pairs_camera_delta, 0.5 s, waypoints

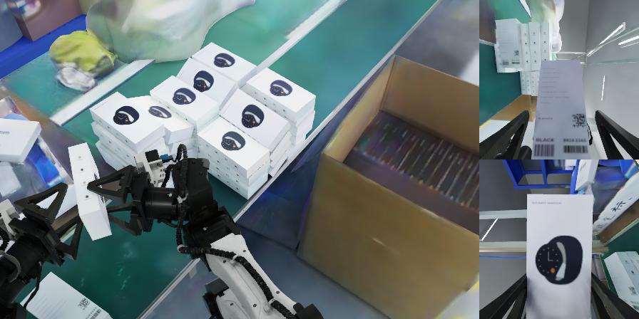R -246 72 778, -100 -6 6, 1 64 77, 79. L -298 82 769, 42 -70 58, -2 -64 -76, 94. Camera 912, -1 -63 -78

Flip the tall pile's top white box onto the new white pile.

R: position x=-8 y=+11 z=-9 rotation rx=+0.3 ry=-2.4 rz=-3.0 grip=-10 | L: rotation rx=+0.1 ry=-0.1 rz=+0.1 grip=-1
